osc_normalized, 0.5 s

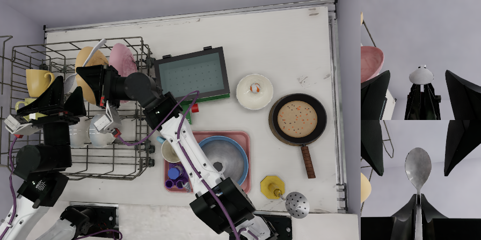R 452 146 347, 5 99 10, 4 -10 99, 6. L 419 187 347, 98 17 -5, 7 -12 99, 83. Camera 288 -206 876, 8 19 -98, 0 -98 -19

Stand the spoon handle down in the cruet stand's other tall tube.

[-0.004, 0.004, 0.002, -0.001, -0.005, 0.005, 1.00, 0.001, 0.003, -0.006, -0.008, 0.000, 0.004, -0.86]
